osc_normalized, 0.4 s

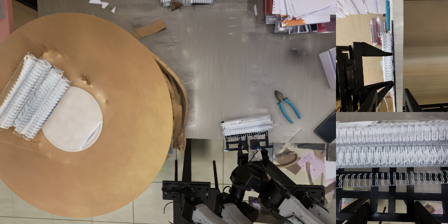R 206 -25 14, 53 7 -85, 13 -99 0, 66. L 129 -16 12, 97 -25 -5, -5 3 -100, 39. Camera 451 210 917, -11 10 -99, -1 -99 -10

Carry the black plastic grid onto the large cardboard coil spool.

[0.000, -0.001, 0.003, 0.000, -0.004, -0.003, -0.61, 0.000, 0.000, 0.000, 0.000, 0.000, 0.000, 0.21]
